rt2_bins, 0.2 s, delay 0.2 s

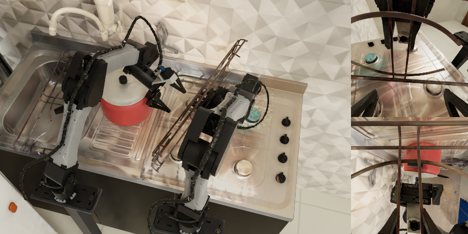R 354 -137 213, 36 80 -48, -93 34 -13, 32. L 364 -63 178, -28 -87 -40, -95 32 -2, 93. Camera -329 -245 1112, 55 14 -82, 25 -97 0

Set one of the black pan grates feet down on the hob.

0 128 128 128 128 128 128 255 128 128 128 129 129 127 0
